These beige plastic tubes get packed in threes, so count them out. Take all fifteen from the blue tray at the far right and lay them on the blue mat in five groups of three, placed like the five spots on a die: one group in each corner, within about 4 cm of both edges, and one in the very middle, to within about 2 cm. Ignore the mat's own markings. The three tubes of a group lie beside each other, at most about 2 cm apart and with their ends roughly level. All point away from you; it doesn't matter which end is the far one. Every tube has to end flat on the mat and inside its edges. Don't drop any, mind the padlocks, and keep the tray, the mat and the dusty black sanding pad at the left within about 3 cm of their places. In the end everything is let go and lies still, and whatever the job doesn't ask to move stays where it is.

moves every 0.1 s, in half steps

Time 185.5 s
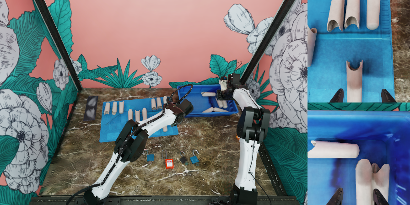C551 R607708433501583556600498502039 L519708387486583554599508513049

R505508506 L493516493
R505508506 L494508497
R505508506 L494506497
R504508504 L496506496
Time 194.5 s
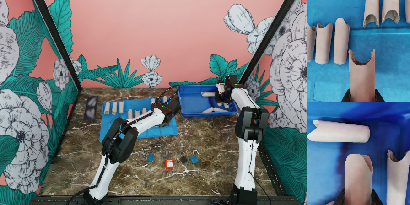C551 R603712427499589545600499504028 L501706384479584550598516514026

R467376514526500501490 L481454508510506485490
R444368502528500501490 L448458502510506485490
R421362493529498503490 L424452503510504485490
R436366505530498501490 L452444518514504482490
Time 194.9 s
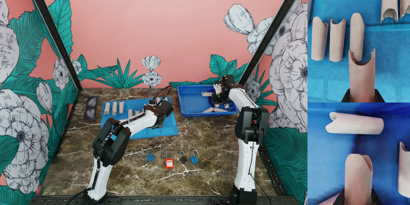C551 R595709422498590544600500505028 L491706381479584550598516515026

R460374523532500502490 L487446524516506482490
R464388516530502503490 L484456516514508482490
R450396502529502503490 L458464507512510484490
R431390492529502503490 L434460504512508484490
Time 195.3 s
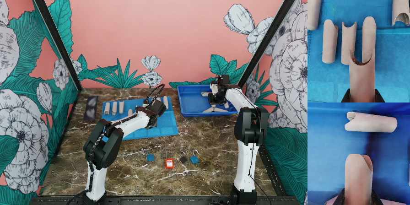C551 R589707419498590544600500505028 L483705381481584551598514514026

R436380505533500504490 L449452516516506484490
R431376510535500504490 L456450519518508484490
R434382506535502506490 L456456517520510484490
R427390494531502507490 L439462509518512484490
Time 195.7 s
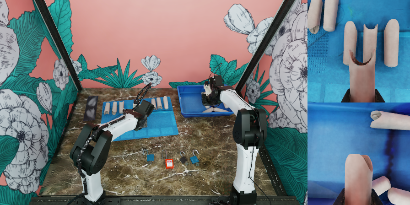C551 R578704415497589546600500507028 L472704380483583554598511514026

R442394503531502507490 L453458515517510486490
R434392506531502509490 L456454521520510486490
R432394502531502509490 L458454521522512485490
R425396493531502509490 L441462511520512486490
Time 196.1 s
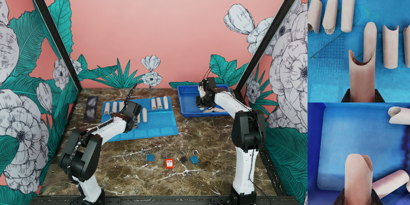C551 R568703411496589546600500508028 L460704379485582556599508514026

R437396499531502509490 L454458517519510488490
R434396502531502510490 L456456521521512488490
R434396502532504512490 L456458521523514489490
R425400495532504512490 L439462513523514489490
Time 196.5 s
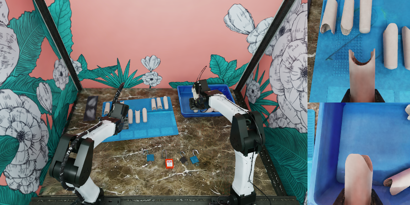C551 R558701406495588548600501509028 L448704378487581557599506515026

R437400499529502511490 L452460518523512489490
R431400498530502513490 L458458521523514491490
R431402498530502513490 L458460523523516491490
R420404491530504515490 L444464519521516494490
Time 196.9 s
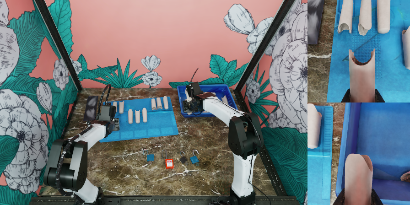C551 R548701402494587549599501511028 L437705377488580559599504515026

R435406497528502515490 L458462519521514494490
R433406496528502515490 L476470519519514494490
R433408496528504515490 L486480520515516494490
R422410489528504517490 L480490518513514494490
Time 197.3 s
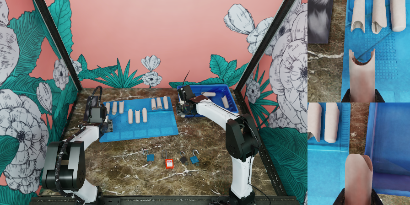C551 R538701397493587550599502512028 L430706376490580559599503513026

R435410497528504517490 L482486520513512494490
R431412494528502517490 L496492519509510495490
R431416494528504519490 L510498517507512495490
R422420489528504519490 L510504517506510495490
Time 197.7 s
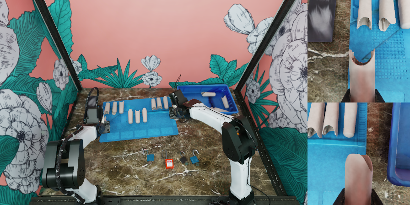C551 R528702392491586551599502513028 L427709375490581557599503512026

R435418495526504519490 L508498517507508495490
R437434497524504519490 L508488519511508495490
R446450500524506517490 L506480519513508494490
R447464498522504516490 L506478521513508494490
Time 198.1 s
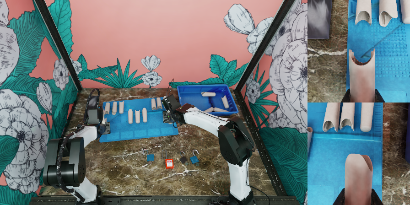C551 R520703387490585552599504514028 L427711375491583556599503512026

R456458505520504516490 L506476521514506496490
R465466512518502514490 L506476521514506496490
R478474519513504511490 L506476521514506496490
R484486518511504509490 L506476521514506496490
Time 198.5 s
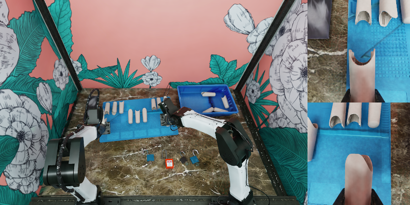C551 R517706385489584553599504514028 L427711375491583556599503511026

R484490518509504507490 L506476521514506496490
R484486518511502507490 L506476521514506496490
R484478518511502509490 L506478519512506497490
R484474518513502509490 L504482514510504497490
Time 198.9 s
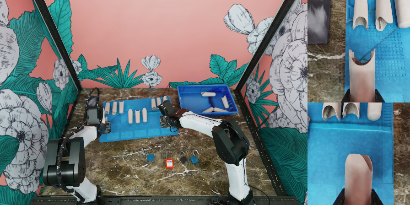C551 R517710384491586551599503513028 L428710376493581558600501510026

R482474518511502509490 L501486510508502497490
R482476518511502509490 L499488506506502499490
R484478518511502509490 L498488504
R482470518513502509490 L500490502
